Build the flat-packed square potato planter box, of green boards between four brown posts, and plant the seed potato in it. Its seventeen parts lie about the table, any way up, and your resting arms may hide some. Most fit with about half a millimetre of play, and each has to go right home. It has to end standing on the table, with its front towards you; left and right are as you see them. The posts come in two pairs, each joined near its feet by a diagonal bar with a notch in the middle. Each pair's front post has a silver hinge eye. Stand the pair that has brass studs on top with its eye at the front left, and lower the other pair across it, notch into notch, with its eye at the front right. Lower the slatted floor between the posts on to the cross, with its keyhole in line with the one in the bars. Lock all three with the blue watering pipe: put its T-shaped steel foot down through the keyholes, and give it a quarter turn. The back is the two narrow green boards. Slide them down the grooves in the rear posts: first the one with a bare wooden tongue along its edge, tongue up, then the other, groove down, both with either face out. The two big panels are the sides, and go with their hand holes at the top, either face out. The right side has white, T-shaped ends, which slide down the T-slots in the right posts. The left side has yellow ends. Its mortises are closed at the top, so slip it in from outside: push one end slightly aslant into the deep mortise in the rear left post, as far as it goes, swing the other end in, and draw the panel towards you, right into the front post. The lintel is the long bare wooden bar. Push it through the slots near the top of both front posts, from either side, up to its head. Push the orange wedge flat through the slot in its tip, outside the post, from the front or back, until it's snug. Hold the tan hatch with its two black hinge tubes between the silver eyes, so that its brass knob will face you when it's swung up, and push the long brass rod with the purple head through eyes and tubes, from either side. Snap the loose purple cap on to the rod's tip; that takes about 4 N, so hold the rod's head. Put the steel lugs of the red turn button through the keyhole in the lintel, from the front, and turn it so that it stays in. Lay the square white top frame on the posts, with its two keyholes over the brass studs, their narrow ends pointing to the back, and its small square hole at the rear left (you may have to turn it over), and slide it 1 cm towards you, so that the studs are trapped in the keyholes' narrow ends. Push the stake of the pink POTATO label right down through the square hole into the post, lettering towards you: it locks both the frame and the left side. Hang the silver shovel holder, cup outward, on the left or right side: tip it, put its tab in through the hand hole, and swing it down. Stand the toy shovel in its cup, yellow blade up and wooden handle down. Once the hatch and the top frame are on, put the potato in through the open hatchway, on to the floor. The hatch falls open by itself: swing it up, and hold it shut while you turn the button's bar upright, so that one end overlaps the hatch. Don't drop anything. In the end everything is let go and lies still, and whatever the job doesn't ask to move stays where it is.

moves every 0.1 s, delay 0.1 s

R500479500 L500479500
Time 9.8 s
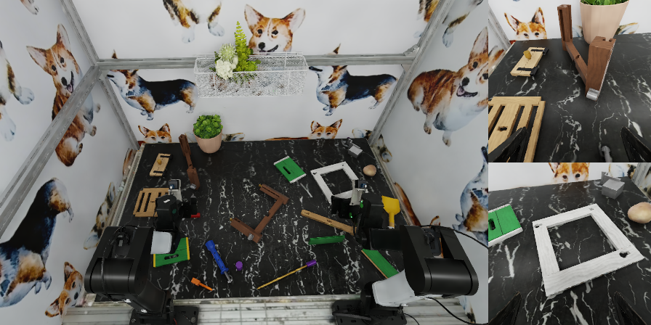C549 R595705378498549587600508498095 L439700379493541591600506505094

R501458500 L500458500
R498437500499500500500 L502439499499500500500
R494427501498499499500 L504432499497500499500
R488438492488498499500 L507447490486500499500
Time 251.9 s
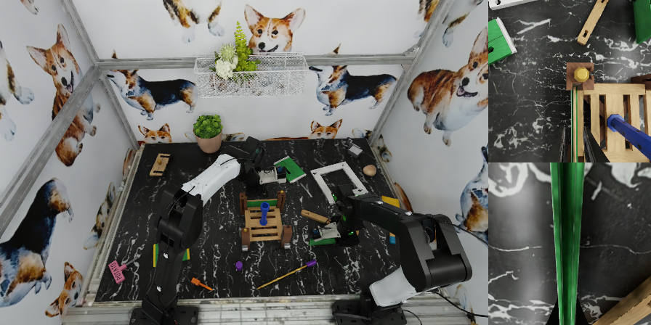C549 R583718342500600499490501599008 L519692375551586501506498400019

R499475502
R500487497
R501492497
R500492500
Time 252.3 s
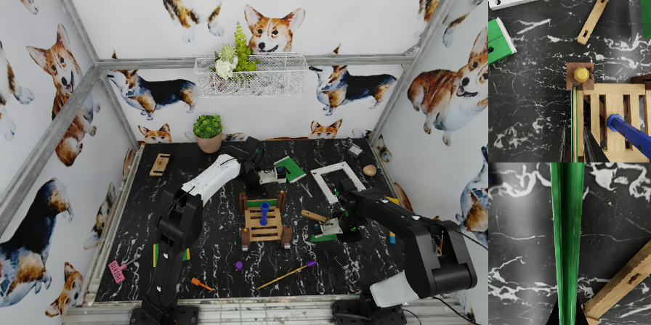C549 R583713342500600499490501600008 L519692375551586501506498400019

R500492502
R500492503
R499493504
R500496503
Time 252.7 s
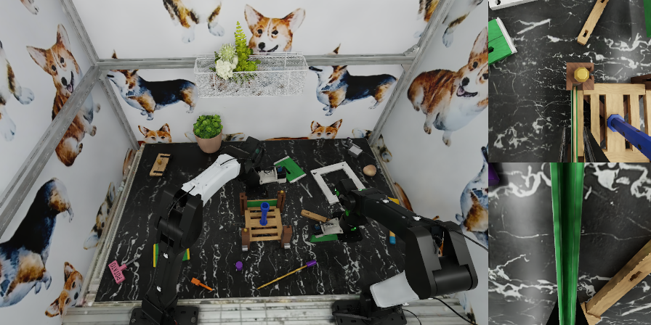C549 R583711342500600499490501600008 L519692375551586501506498400019

R500499501
hold
hold
R490484504506497505494 L491483502495495496500
R481467509512495510494 L483466505490490492500
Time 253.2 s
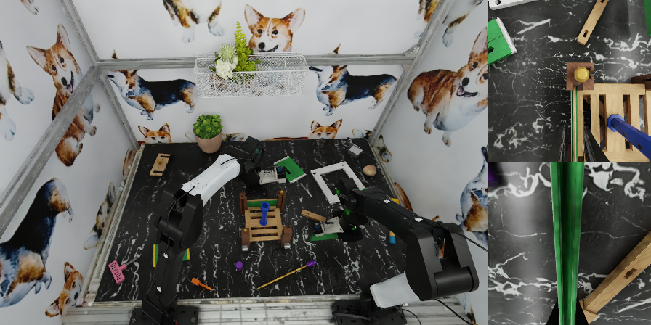C549 R583710343500600500490500600008 L519692375551586501506498400019

R472454513517492514494 L479452503485486489500
R468451514519491516494 L475446501482483487500
R465456512517489516494 L477448492479482486500
R465459510516489516494 L482449484477483486500
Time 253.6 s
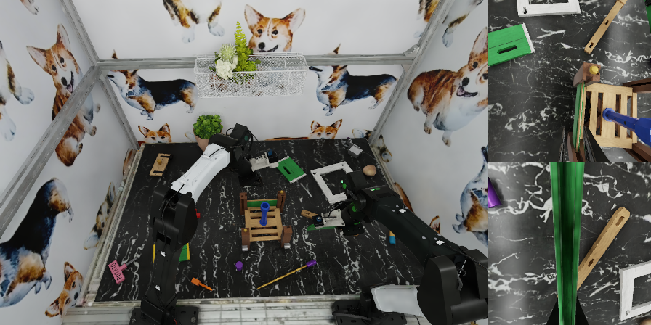C549 R577696347487597518487480597008 L514680379558581502519488403019

R464459513517489517494 L486447480477483485505
R463457515519489517494 L487440480479483484505
R463456517520489518494 L487439479480483483500
R462455520522489518494 L488438479481482483500
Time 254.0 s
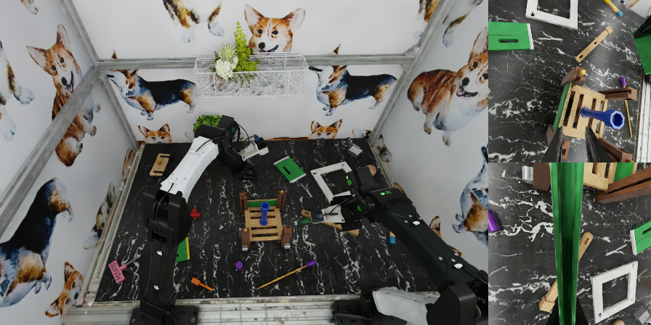C549 R569685348472591531483463591008 L509669377567574497533466412023

R461454522523489518494 L489440478481482483500
R460453522524489519494 L491442478482482483500
R460451523525489519494 L492445478481482483500
R461449524525490520494 L492450478480482484500
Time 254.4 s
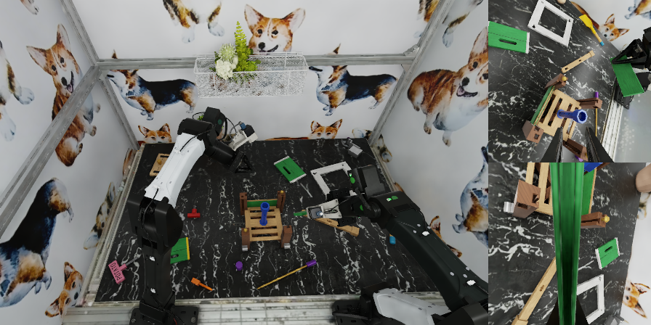C549 R560674352455578543481445581008 L506654373577564499542448426023

R461449523525490520494 L493454481481482484500
R461450522525490520494 L494456483481482484500
R461451521525490520494 L495457483482482483500
R462453520525490521494 L496457484483482483500
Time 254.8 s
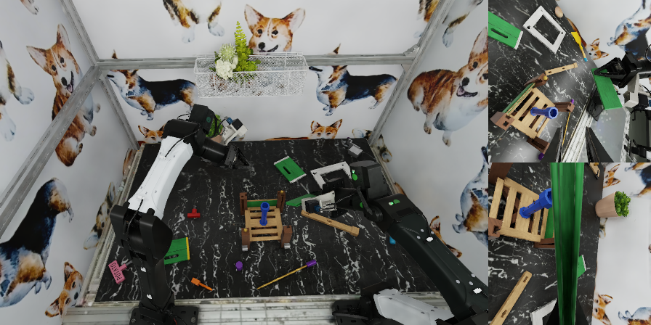C549 R550662357440560553485427567008 L503643368584555503547430446023

R462454519524490521494 L497459485484482483500
R463453518525490521494 L497459486484482483500
R463452518525490521494 L499463487485482483500
R463455518525490520494 L500465488485482483500
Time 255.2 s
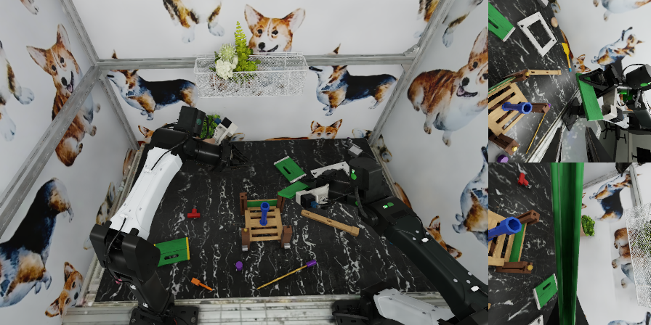C549 R541651361427538557494414550008 L503634363589545510545417469023

R464457517525490520494 L502470490485482483500
R466456515525491520494 L504472491486483484500
R475463510520493516494 L503478495491487488500
R478465508520494516494 L505482498493488489500
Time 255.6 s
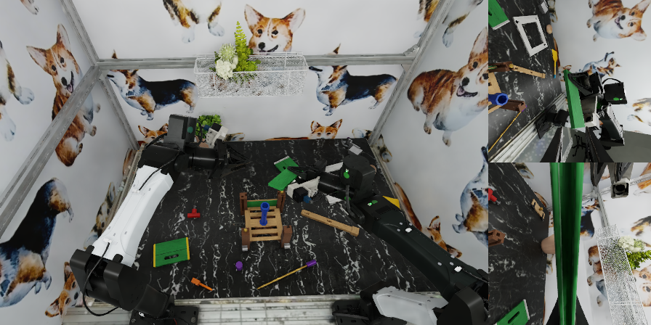C549 R532643366418516555504406534008 L502628359592535519537408492023

R480468506519494515494 L504487499494488490500
R480472506517494514494 L504491498493488491500
R484478504514495512494 L502489499496490492500
R487479502513496511494 L501486501501493494500
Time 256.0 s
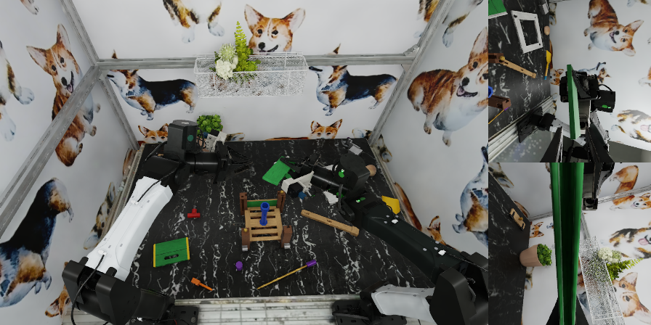C549 R526637369414500552513403522008 L504628358592531525531405507023

R488480501512496510494 L499488501503495496500
R488483501511497510494 L499490500504497497500
R489485501510497509494 L499491498504498498500
R490485501510497509494 L499492498505499498500
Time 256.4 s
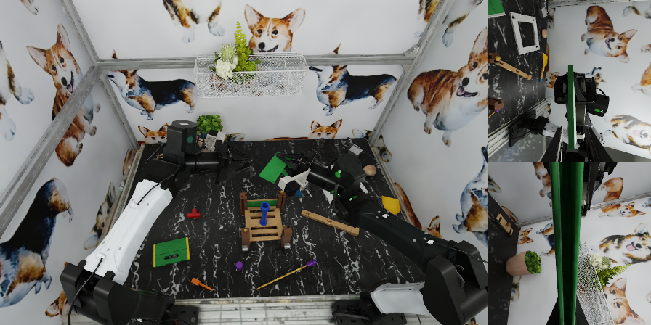C549 R523634370413491548518403515008 L504627359591529528528404510023

R491485501510497509494 L499492497505499498500
R491485501510497509494 L499495498503499499500
R493486499508498507494 L500498500
R495486498507499506494
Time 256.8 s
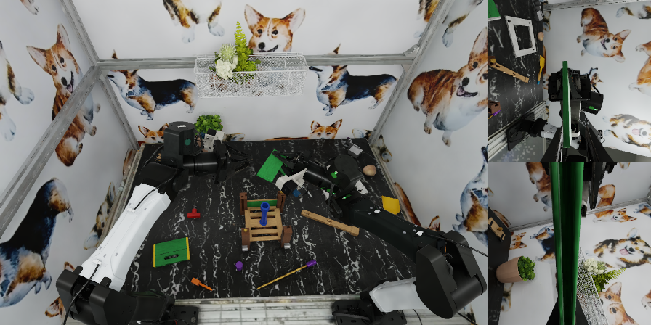C549 R521633371412485545522403511008 L504625358592527530526404507023

R497486497506499505494
R497487498505500505494
R497489498505500505494
R497489499505500505494
